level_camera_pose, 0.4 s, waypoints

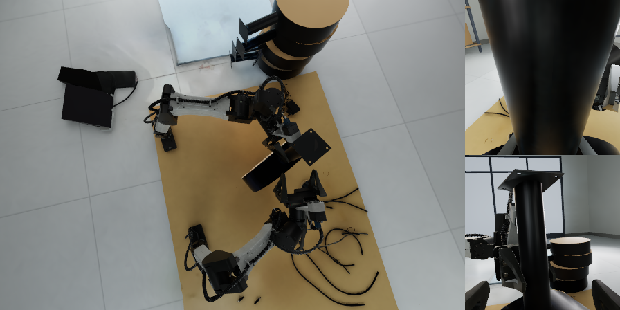R 203 499 8, -7 -37 92, 99 6 10, 94. L 189 515 71, 54 6 -84, -84 0 -54, 40. Camera 894, 0 99 14, 100 0 0
R551625252493463592599506510094 L547629268554506416416500446040

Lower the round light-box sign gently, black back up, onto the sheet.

R548623251492462592600502510094 L547636267549507413413498451000
